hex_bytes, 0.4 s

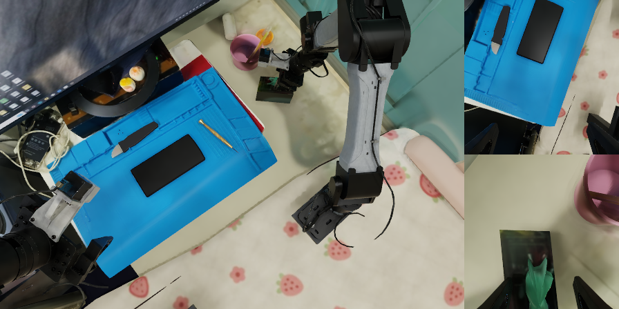R 146 858 478, -42 90 7, 18 1 98, 66. L -248 523 16, 23 92 32, 82 0 -57, 94. Camera 868, 0 97 26, 100 0 0

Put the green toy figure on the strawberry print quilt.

8047F97FF8008008005028048048038078007F6000
